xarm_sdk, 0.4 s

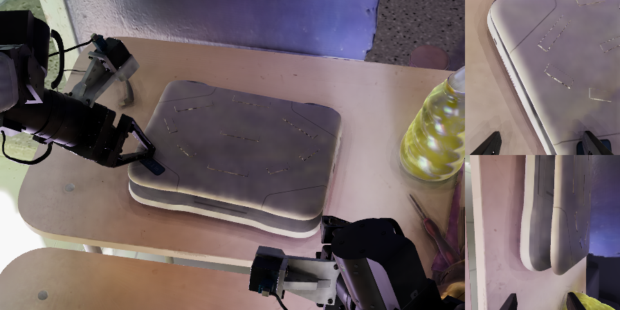R 252 -39 58, 75 37 -55, 59 0 81, 45. L 354 234 50, 36 -55 -76, -47 -81 36, 73. Camera -116 -1 706, 58 12 -80, 19 -98 -1
right.set_servo_cartesian([252.4, -39.1, 57.7, 124.3, -12.7, 108.1])
right.set_gripper_position(400)
left.set_servo_cartesian([353.6, 234.5, 50.3, 154.2, -32.9, -15.4])
left.set_gripper_position(655)

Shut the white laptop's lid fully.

right.set_servo_cartesian([259.5, -30.6, 45.9, 120.1, -3.4, 119.5])
right.set_gripper_position(407)
left.set_servo_cartesian([342.9, 235.5, 24.1, 165.5, -30.7, -26.7])
left.set_gripper_position(646)
